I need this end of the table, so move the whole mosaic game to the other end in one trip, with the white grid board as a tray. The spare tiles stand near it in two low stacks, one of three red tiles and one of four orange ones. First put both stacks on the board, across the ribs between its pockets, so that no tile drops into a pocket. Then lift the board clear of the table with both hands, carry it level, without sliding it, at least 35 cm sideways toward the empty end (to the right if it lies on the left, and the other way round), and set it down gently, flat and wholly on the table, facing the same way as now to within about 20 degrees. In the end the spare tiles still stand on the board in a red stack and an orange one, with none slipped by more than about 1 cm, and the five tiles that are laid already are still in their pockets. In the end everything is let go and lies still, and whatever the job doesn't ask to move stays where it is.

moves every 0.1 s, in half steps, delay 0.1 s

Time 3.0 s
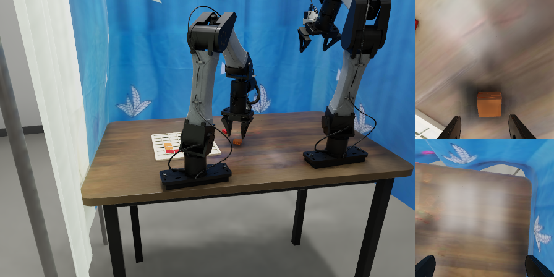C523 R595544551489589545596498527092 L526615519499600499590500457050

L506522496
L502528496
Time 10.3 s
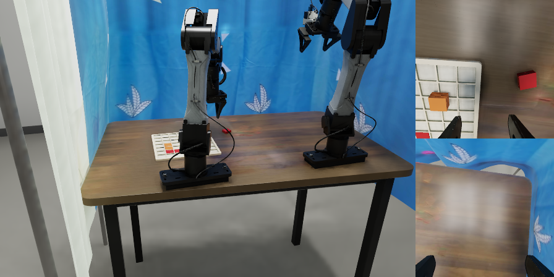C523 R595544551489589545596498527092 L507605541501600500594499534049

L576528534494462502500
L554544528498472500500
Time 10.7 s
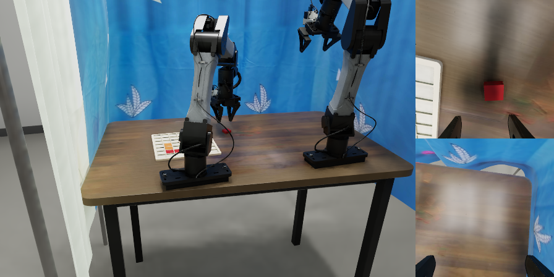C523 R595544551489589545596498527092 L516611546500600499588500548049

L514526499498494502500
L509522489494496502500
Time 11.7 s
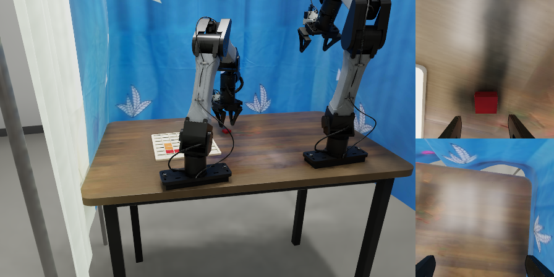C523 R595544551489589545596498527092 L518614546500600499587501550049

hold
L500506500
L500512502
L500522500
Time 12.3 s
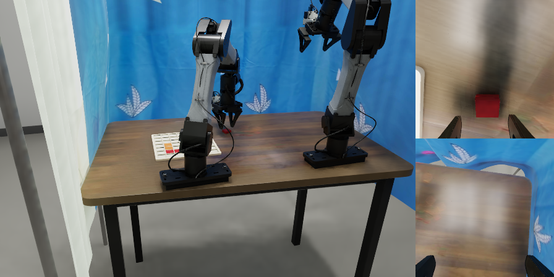C523 R595544551489589545596498527092 L518617545500600498587501550049

L500522502
L502514504
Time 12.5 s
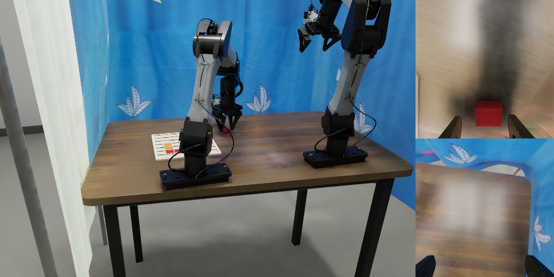C523 R595544551489589545596498527092 L518619545500600497587502550049

L502512504
L502508504
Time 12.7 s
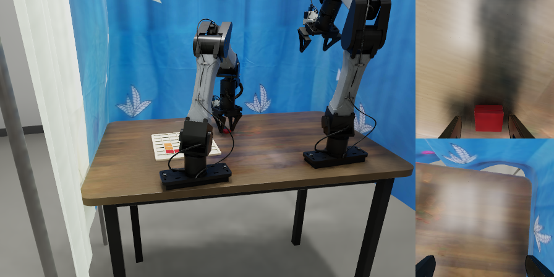C523 R595544551489589545596498527092 L518620545500600497587502550049

L502504504
L502504504
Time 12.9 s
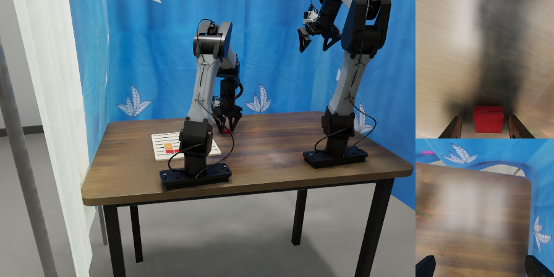C523 R595544551489589545596498527092 L518620545500600497587502550049

L502504504
L502504504
L502504504
L502504504
L502504504
L502504504502502500468
L502504504502502500468
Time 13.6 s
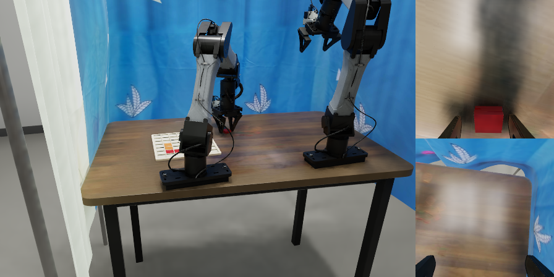C523 R595544551489589545596498527092 L518620545500600498587501550032

L500504502502502500485
L498504502500502500493
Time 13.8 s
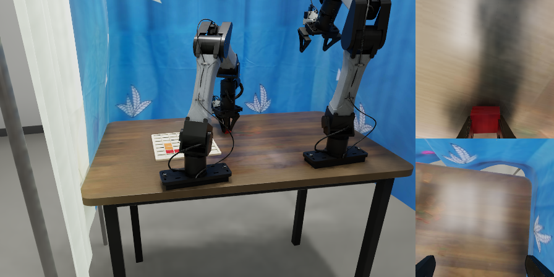C523 R595544551489589545596498527092 L518620546500600498587501550025

L498502500500502500493
L498502500500502500493
hold
hold
hold
L498500500
L500500500
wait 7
L501454510506500498490
L505408520510500497490
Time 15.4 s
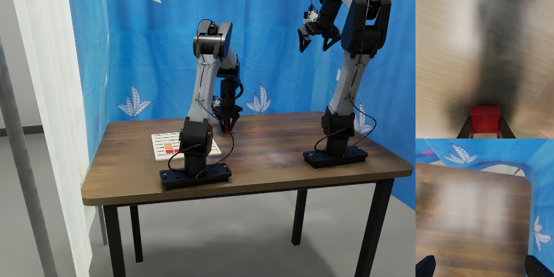C523 R595544551489589545596498527092 L518620545500600498587501550025

L465398508512504497504
L428396501518510495500
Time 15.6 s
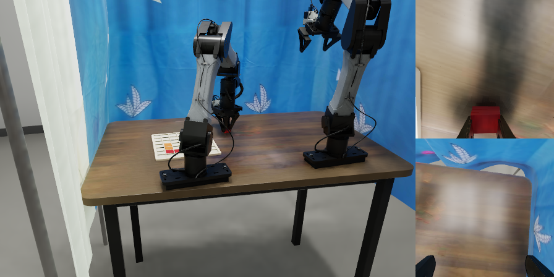C523 R595544551489589545596498527092 L516614544500600496587502549025

L385422476514520497490
L357456452506526498490
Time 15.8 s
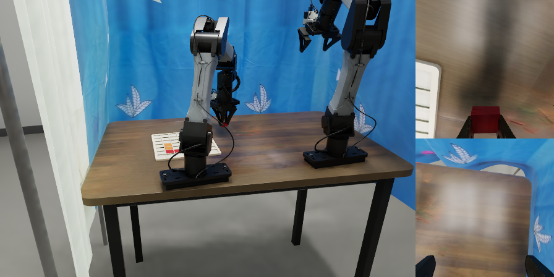C523 R595544551489589545596498527092 L509610543500600499588500548024

L354476437500534500504
L358476438500540500500
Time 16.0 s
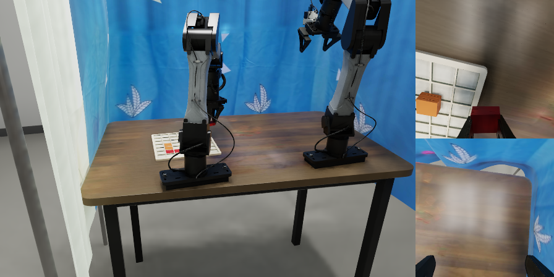C523 R595544551489589545596498527092 L493611534500600494591502542024

L363468448506544498490
L365466454510546499490
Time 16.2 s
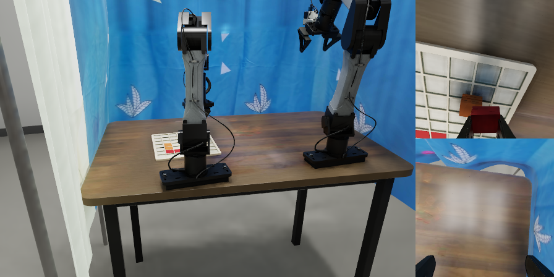C523 R595544551489589545596498527092 L485611530501600493593502537024

L380480461512538501504
L396494468512530501500
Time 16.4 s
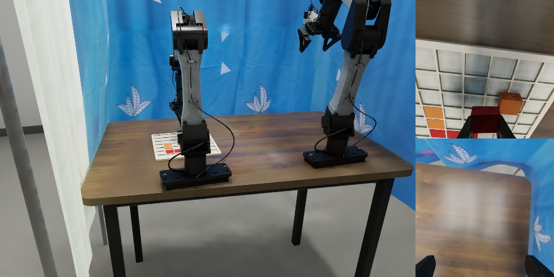C523 R595544551489589545596498527092 L474610526502600494595500531024

L433514479510522503500
L463528491508516503490
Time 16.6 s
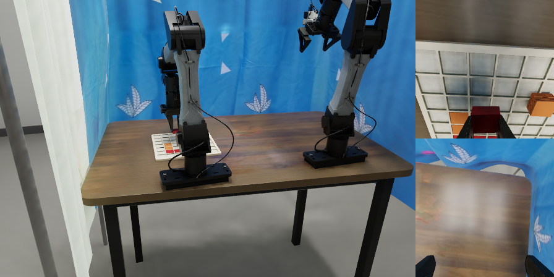C523 R595544551489589545596498527092 L467613524502600495596499526024

L486522499506512502490
L492516499502506500504
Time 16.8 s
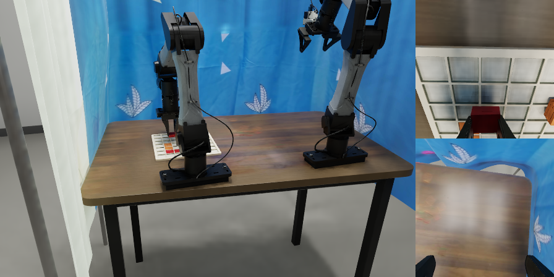C523 R595544551489589545596498527092 L467617524501600497598499522024

L492506499
L490500499
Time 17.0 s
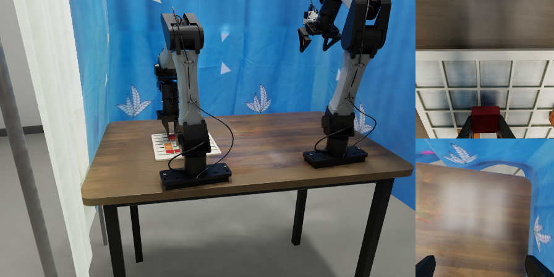C523 R595544551489589545596498527092 L467618524501600496598499521024

L490494501
L490492501
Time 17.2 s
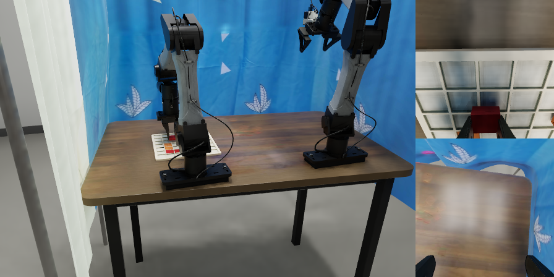C523 R595544551489589545596498527092 L467618524501600496598499521024

L492492501
L492492501
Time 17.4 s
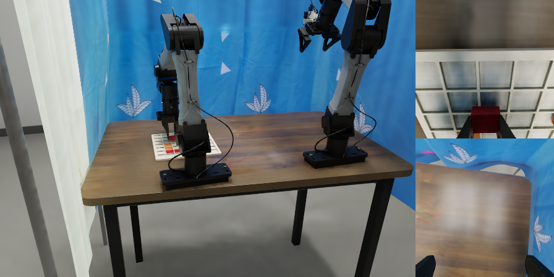C523 R595544551489589545596498527092 L467618523501600496598499521024

L492492501
L496492504
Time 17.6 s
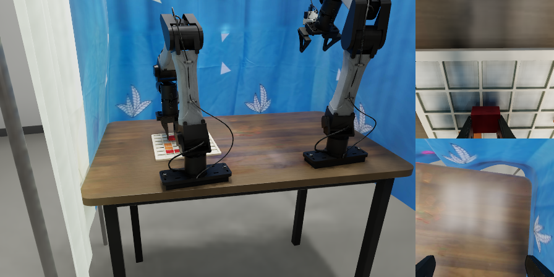C523 R595544551489589545596498527092 L466618523502600496598499521024

L498492504
L500492504
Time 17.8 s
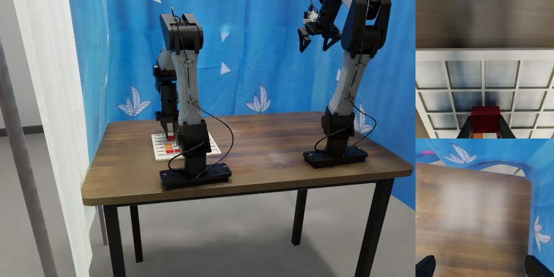C523 R595544551489589545596498527092 L466618523502600496598499521024

L500492504
L500494504
L500494504504500500490
L498494504504500500504
L500494504
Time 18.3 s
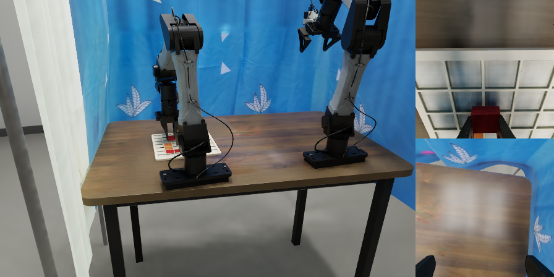C523 R595544551489589545596498527092 L466618523501600496598499521024

L500494504
L500496502502500500490
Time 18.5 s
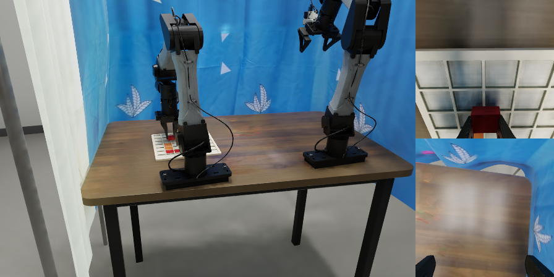C523 R595544551489589545596498527092 L466617523501600497598499521024

hold
L500500502500500500504
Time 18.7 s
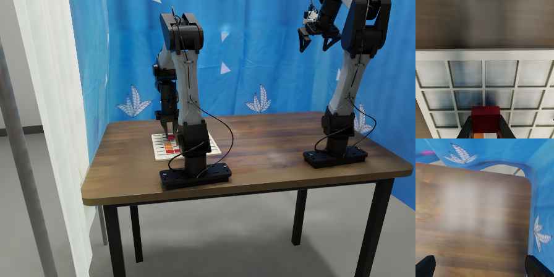C523 R595544551489589545596498527092 L466617523501600497598499521024

hold
R476514492496500500495 L500504502500500500526
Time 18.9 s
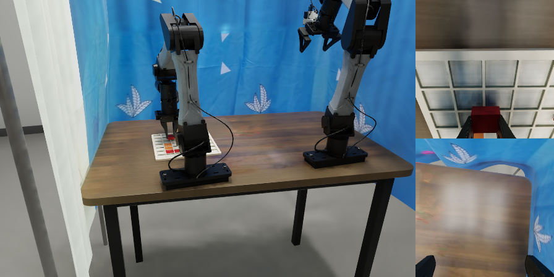C523 R595544551489589545596498527092 L466617523501600497598499521024

R453526485492500499495 L500506502500500500526
R416550470486502497488 L500504500500500500514
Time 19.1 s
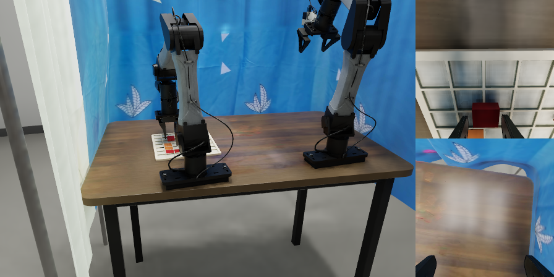C523 R589548550488591541595499531086 L466617524501600498598500521049

R396560462484508495490 L500502498
R385568458484514495485 L495458508504500502500
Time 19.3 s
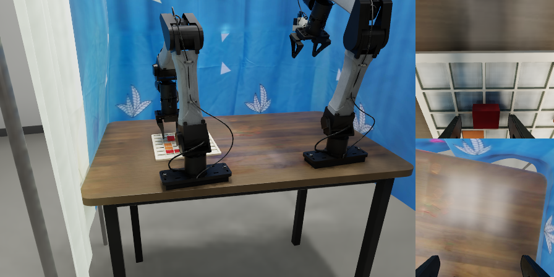C523 R578553545488593535594499535076 L466617524501600498598499521049

R384568462484522495489 L489416517510500505500
R382574463482524495484 L462410495512500505487
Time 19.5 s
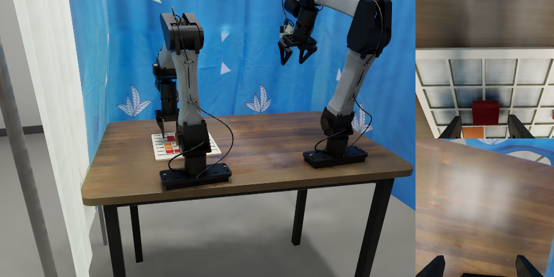C523 R570557542488594532593499536069 L466613523501600497598499521049

R380582465480526493489 L438428469512500505487
R378582465480524493485 L434480435500502502487
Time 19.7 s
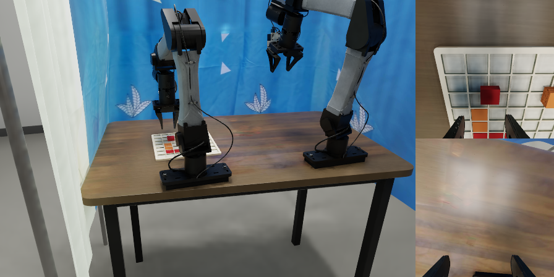C523 R558563538491596525594499534059 L460605522499600503597500524037

R376582465480524495489 L441518426494506500493
R374578463482522495484 L469550436490508495500
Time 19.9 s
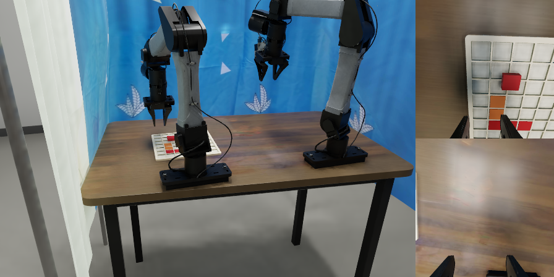C523 R548571534496598519595498532049 L454604516499600503597501525030

R368572462482520497489 L488560449488508493500
R360566466484518501488 L502552472490508495500
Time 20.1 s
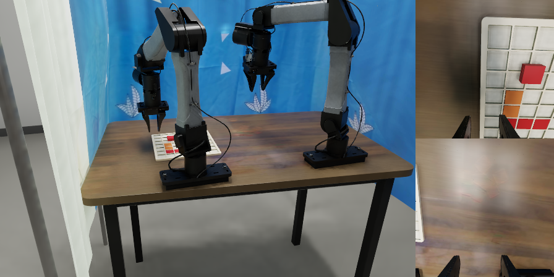C523 R538579530501599513595495530038 L452608512499600502597500524030

R356566464482516505492 L505548482492506495500
R360574462482514505500 L507538486492504495500
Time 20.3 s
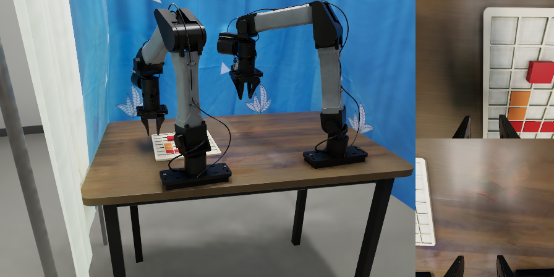C523 R527585528502600508596495528031 L452610512499600503597501522030

R365582460480512503500 L509532485490502493500
R386586466486510503500 L509524487490502495500
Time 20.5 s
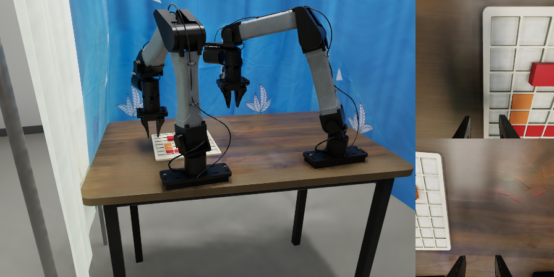C523 R514595524504600502596496527031 L452611512499600502598501522030

R406588471492510505500 L507524488490502495500
R441580482496508506500 L507522488490500495500
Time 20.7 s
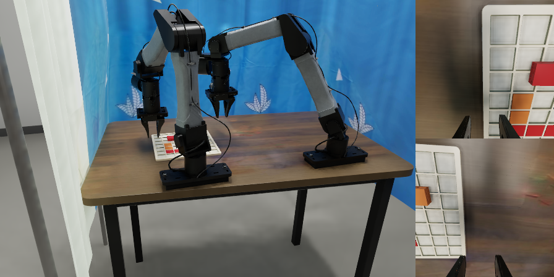C523 R509602522504600500597496526031 L452611512499600502598501521030

R461570489498506506500 L507522488492500495500
R484556495 L507518490494500496500
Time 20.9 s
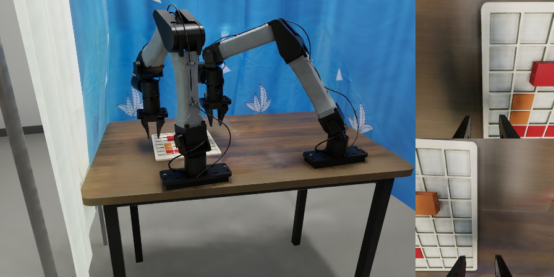C523 R504606522500600500597500524031 L452613511500600500598500521030

R501554490496504496500 L504510494
R505540490496502494500 L502506498
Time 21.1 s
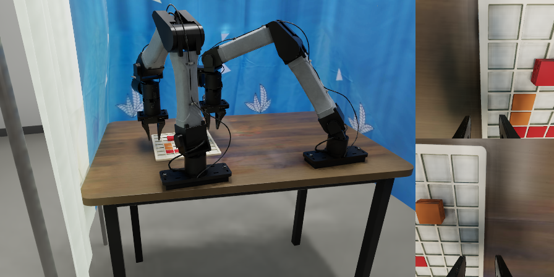C523 R504610522500600500597500524031 L453614510501600499598499521030

R503528492
R501518492
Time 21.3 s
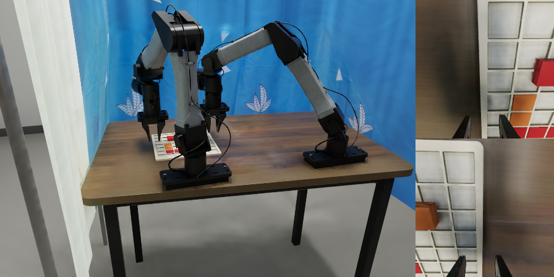C523 R504611522501600500597499523031 L453614510501600499598499521030

R501516492
R501516492
R501516492
R500514494
